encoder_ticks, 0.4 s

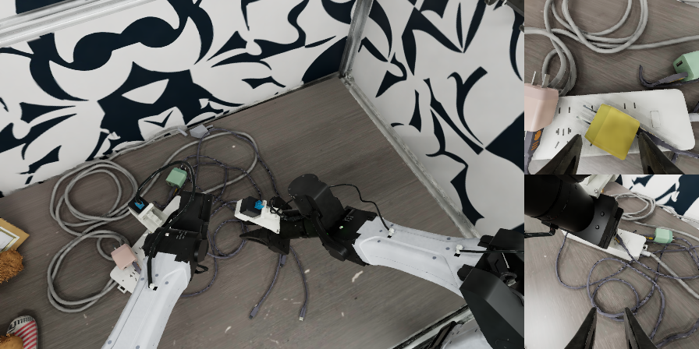R joints 19 99 51 11 -32 -21, 391 -77 100, 46 72 -52, 84 -55 -2, 29. L joints -36 131 105 -44 -34 -56, 474 88 60, 56 29 -77, 44 -90 -2, 61. Camera 164 -9 776, 43 -20 -88, -45 -89 -1
2264,3169,2627,2170,1686,1814,29,1641,3533,3242,1545,1664,1412,61

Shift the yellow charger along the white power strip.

2264,3169,2627,2170,1686,1814,30,1646,3510,3205,1584,1681,1476,62
